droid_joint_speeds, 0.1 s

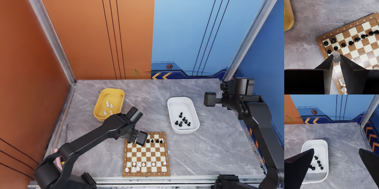R joints -1 69 74 -44 0 1, 352 -307 298, 78 0 -62, -1 -100 -1, 86. L joints -42 81 61 -51 -6 -19, 239 115 123, 31 -13 -94, -38 -92 0, 10. Camera -128 55 878, 65 0 -76, 0 -100 0

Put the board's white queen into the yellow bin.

[0.00, 0.00, 0.00, 0.00, 0.00, 0.00, 0.00, 0.90, 0.54, 0.52, 0.12, 0.34, 0.98, 0.94]
